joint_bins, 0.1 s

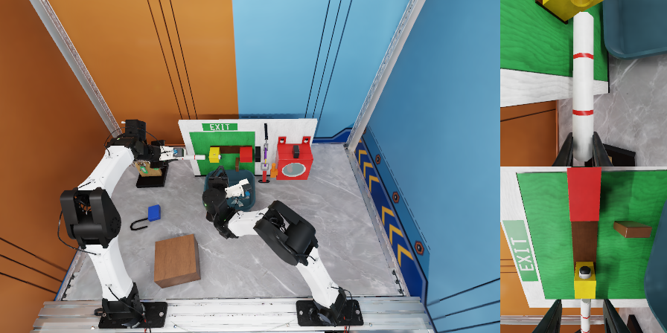R joints 53 124 74 51 56 91, 435 44 187, 100 -4 0, 0 1 -100, 40. L joints 1 116 105 -46 30 92, 512 233 189, 48 -48 -73, -83 2 -56, 18. Camera -123 -69 888, 64 0 -77, -1 -100 -1

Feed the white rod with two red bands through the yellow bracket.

128 128 128 128 128 128 106 128 128 128 128 128 128 40
